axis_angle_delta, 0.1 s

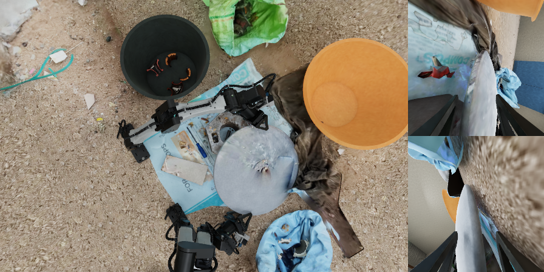R 283 -336 45, 94 2 -34, -33 26 -91, 63. L 547 -30 139, 30 -75 -59, 5 -60 80, 63. Camera 243 -34 1121, 6 10 -99, 85 -53 0

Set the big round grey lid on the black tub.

right position: 1.2 -0.3 0.6; rotation: -0.61 -0.60 -0.51 2.0; gripper: 6.3
left position: 0.1 -1.0 -1.0; rotation: -0.64 0.42 0.64 0.4; gripper: 6.3
